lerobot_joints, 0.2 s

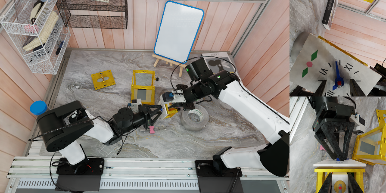R joints 31 76 68 -57 -30 -72, 214 -77 212, 5 62 -79, 94 25 25, 20. L joints -56 93 20 69 5 -106, 217 -37 153, 50 -86 -8, 29 7 95, 33. Camera -151 41 839, 54 -2 -84, 1 -100 2
{"right_j1.pos": 30.9, "right_j2.pos": 75.9, "right_j3.pos": 67.8, "right_j4.pos": -56.8, "right_j5.pos": -29.9, "right_j6.pos": -71.8, "right_grip.pos": 21, "left_j1.pos": -55.6, "left_j2.pos": 93.1, "left_j3.pos": 19.8, "left_j4.pos": 68.6, "left_j5.pos": 4.5, "left_j6.pos": -106.1, "left_grip.pos": 36}

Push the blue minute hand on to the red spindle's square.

{"right_j1.pos": 30.9, "right_j2.pos": 76.1, "right_j3.pos": 68.0, "right_j4.pos": -57.0, "right_j5.pos": -30.4, "right_j6.pos": -72.0, "right_grip.pos": 0, "left_j1.pos": -54.4, "left_j2.pos": 89.1, "left_j3.pos": 16.1, "left_j4.pos": 68.5, "left_j5.pos": 5.8, "left_j6.pos": -106.1, "left_grip.pos": 37}
